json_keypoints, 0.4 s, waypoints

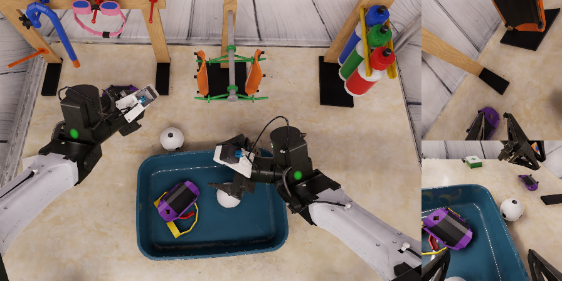R 324 -18 109, 20 88 -44, 98 -20 4, 93. L 486 179 129, 77 -39 -51, -64 -54 -54, 28. Camera 154 -4 754, 34 1 -94, 2 -100 0
{"right": {"points": [300.5, -122.7, 162.0, 268.9, -6.4, 106.7, 379.2, -28.8, 111.3]}, "left": {"points": [393.9, 226.6, 190.4, 470.3, 166.1, 116.3, 501.2, 192.4, 142.4]}}

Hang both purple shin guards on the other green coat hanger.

{"right": {"points": [282.4, -63.1, 202.8, 237.3, 25.1, 114.5, 348.9, 28.4, 133.5]}, "left": {"points": [384.2, 250.7, 195.2, 458.7, 220.9, 102.7, 490.6, 237.2, 136.0]}}
